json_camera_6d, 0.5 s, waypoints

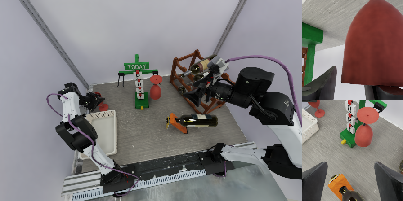R 166 -50 484, -74 -38 56, 64 -65 41, 69. L -353 -12 807, 28 15 95, -82 -47 32, 37. Camera 824, -1 -54 -84
{"right": {"position": [0.166, -0.050, 0.484], "rotation": [-0.210, -0.665, -0.717, 0.644, -0.646, 0.410], "gripper": 0.069}, "left": {"position": [-0.353, -0.012, 0.807], "rotation": [-0.493, 0.870, 0.009, -0.822, -0.470, 0.322], "gripper": 0.037}}

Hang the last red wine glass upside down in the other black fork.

{"right": {"position": [0.166, -0.049, 0.484], "rotation": [-0.207, -0.669, -0.714, 0.647, -0.641, 0.413], "gripper": 0.070}, "left": {"position": [-0.353, -0.013, 0.804], "rotation": [-0.504, 0.863, 0.004, -0.818, -0.480, 0.317], "gripper": 0.036}}
